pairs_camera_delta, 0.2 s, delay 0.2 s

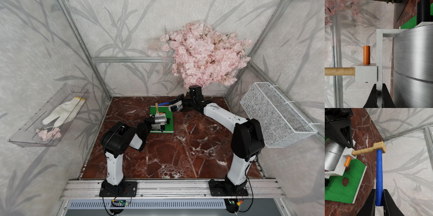R 57 -36 759, -82 -3 56, -20 -92 -33, 10. L -64 62 838, 34 -67 66, 2 70 71, 8. Camera 797, 0 -64 -77

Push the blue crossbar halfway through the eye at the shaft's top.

R: position x=+1 y=+6 z=+5 rotation rx=-0.4 ry=-4.4 rz=+2.9 grip=-10 | L: position x=+0 y=+0 z=+0 rotation rx=+0.1 ry=+0.0 rz=+0.2 grip=-8
